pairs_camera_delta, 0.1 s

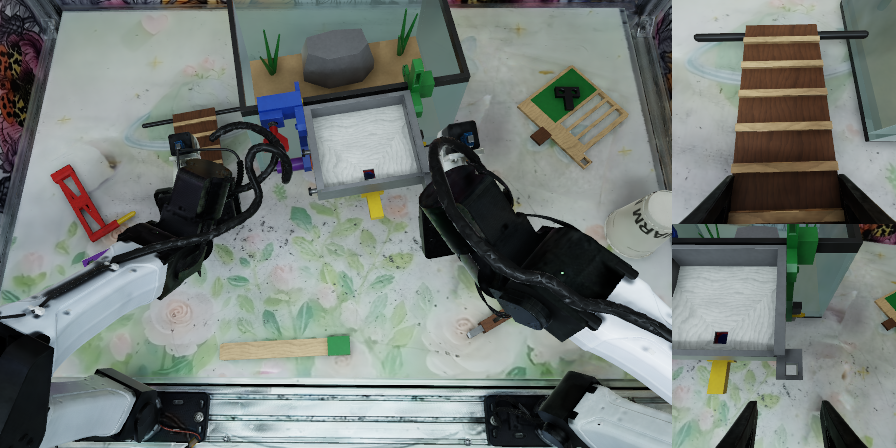R 137 -33 673, -12 -41 91, 98 -17 5, 45. L -212 -54 856, -13 -42 90, 98 -17 6, 72. Camera 844, -2 -34 -94

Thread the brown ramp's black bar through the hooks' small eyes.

R: grip=+1 | L: position x=+0 y=-1 z=+0 rotation rx=+0.6 ry=+0.2 rz=+0.1 grip=-41
